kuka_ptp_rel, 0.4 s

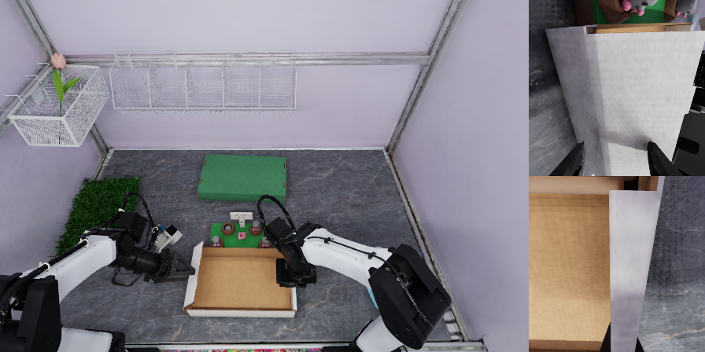R joints 41 89 53 -54 -1 41, 186 -139 30, -1 2 -100, -2 -100 -2, 8. L joints -5 79 40 -47 51 -2, 198 152 79, -3 -77 -63, -7 -63 77, 50. Camera -128 -54 864, 65 -1 -76, -1 -100 0

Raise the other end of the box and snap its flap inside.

R: PTP_REL {A1 -0.12, A2 0.00, A3 0.00, A4 0.06, A5 -0.06, A6 -0.12}
R: GRIP(0.0)
L: PTP_REL {A1 -6.96, A2 -1.36, A3 1.36, A4 2.43, A5 -5.12, A6 -8.66}
L: GRIP(49.6)
